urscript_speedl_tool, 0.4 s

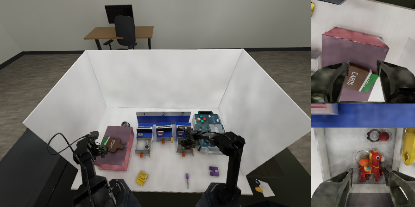R 208 966 458, 0 100 8, 100 0 -7, 47. L -361 783 314, -1 100 9, -99 1 -15, 50. Camera 1010, -2 72 69, 100 3 0

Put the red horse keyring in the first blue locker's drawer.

speedl(in_tool([0.000, 0.001, 0.003, 0.00, 0.00, 0.00]), a=5) # right
rq_move(70) # right
speedl(in_tool([0.000, 0.000, 0.000, 0.00, 0.00, 0.00]), a=5) # left
rq_move(65) # left
